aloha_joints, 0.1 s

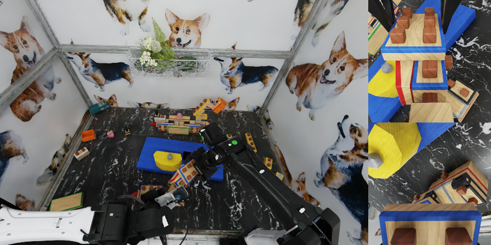R joints 29 80 74 -62 -24 82, 233 -87 199, 9 51 -85, -70 -58 -42, 63. L joints -85 75 62 -39 -40 -8, 135 -10 218, 68 -41 -61, -71 -57 -42, 31. Camera -49 -51 803, 65 0 -76, 2 -100 2
[-1.484, 1.305, 1.079, -0.685, -0.702, -0.135, 0.33, 0.514, 1.402, 1.298, -1.076, -0.417, 1.432, 0.68]

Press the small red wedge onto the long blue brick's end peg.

[-1.484, 1.312, 1.092, -0.690, -0.708, -0.142, 0.00, 0.514, 1.402, 1.298, -1.076, -0.417, 1.432, 0.24]
